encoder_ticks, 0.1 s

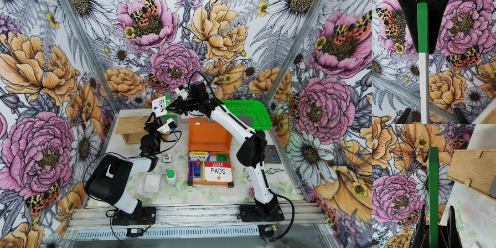R joints 35 129 132 -31 -43 51, 421 142 323, 14 94 -32, 28 -35 -89, 4. L joints -22 88 31 73 -23 75, 406 209 285, 97 2 25, 24 -37 -90, 44. Camera -155 65 881, 65 -2 -76, -2 -100 0
2447,3514,3552,1699,1563,2631,4,1796,3046,2396,2882,1783,2900,44

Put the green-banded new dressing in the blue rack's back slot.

2446,3517,3548,1700,1561,2638,0,1792,3045,2391,2892,1776,2904,46
